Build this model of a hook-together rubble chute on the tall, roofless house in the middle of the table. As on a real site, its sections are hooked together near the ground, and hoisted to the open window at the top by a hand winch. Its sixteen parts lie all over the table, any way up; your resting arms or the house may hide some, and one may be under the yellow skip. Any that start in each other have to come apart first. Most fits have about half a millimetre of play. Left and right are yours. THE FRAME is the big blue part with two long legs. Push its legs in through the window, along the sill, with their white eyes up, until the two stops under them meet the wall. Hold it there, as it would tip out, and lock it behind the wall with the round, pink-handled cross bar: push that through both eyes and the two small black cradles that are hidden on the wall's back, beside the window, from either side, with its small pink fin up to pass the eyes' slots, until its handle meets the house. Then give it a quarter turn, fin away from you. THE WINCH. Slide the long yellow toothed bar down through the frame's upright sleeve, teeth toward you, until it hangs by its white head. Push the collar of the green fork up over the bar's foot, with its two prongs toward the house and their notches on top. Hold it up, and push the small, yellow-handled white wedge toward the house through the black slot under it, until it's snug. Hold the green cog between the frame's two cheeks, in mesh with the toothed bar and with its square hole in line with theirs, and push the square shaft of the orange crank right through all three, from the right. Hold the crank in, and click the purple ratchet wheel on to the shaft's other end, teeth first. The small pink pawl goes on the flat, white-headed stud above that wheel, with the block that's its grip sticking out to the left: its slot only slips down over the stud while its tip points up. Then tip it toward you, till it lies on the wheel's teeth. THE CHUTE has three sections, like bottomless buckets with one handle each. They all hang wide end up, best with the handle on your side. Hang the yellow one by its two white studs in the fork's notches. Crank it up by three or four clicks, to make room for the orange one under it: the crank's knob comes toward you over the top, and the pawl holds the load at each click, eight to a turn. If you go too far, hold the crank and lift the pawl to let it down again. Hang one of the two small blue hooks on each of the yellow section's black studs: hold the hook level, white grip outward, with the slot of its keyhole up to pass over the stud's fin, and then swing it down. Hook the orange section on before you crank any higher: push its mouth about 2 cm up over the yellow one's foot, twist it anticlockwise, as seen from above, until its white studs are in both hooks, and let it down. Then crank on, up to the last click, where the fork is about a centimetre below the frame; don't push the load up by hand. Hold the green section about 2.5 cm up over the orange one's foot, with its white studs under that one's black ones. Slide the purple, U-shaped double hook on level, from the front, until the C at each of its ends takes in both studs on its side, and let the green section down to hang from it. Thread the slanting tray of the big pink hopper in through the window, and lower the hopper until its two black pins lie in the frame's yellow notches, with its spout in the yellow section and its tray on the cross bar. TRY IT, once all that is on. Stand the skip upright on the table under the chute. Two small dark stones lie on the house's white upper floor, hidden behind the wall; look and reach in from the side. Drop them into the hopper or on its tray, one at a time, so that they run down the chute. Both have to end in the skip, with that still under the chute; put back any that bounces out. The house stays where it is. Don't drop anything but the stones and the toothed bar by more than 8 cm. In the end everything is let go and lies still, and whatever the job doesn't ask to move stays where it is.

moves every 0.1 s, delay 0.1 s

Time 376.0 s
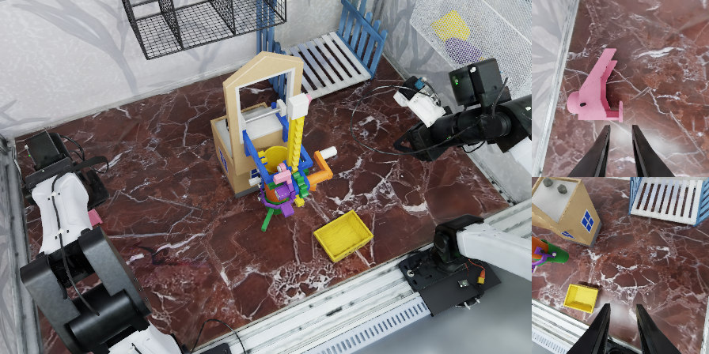C559 R565665367457580540573506568034 L397692346473591532580503560029

R499499502
hold
hold
hold
hold
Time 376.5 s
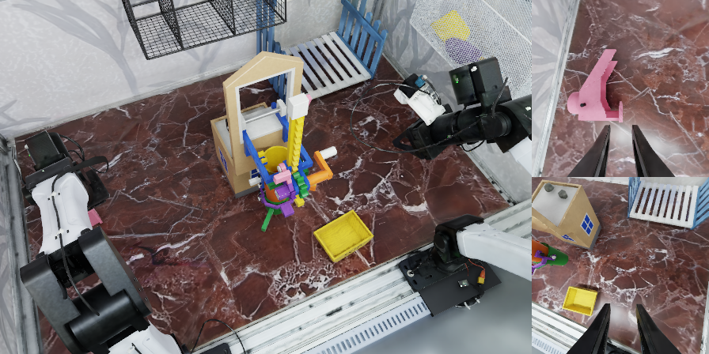C559 R565664368456579542574505567034 L397692346473591532580503560029

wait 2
R500502499
R500502499
R500502499
R501502499 L498501502502500501500
L496503506503501501500
L495509507
L495516506
L496521505
L497523504
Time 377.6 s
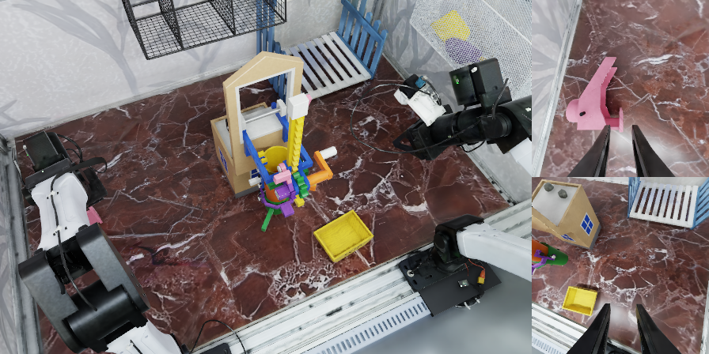C559 R565665368456579542574505567034 L395693349472589535580502560029

L498523502
L499522501498500499500
L501517498
L503513495497500499500
L504508494
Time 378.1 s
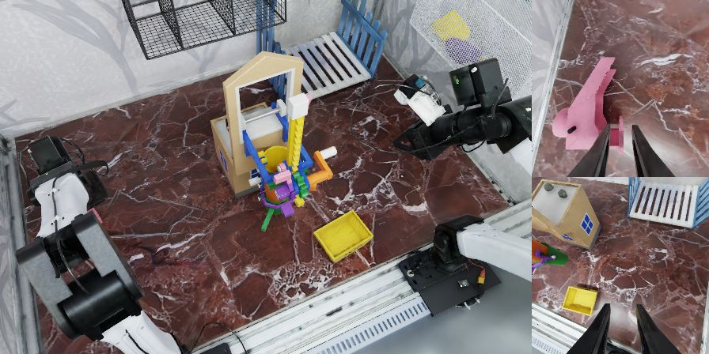C559 R565665368456579542574505567034 L393699351472589535580502560029

L504507494
L504507494498499499494
L505507494498500499494
L504507494498500499490
L504505495498500499494
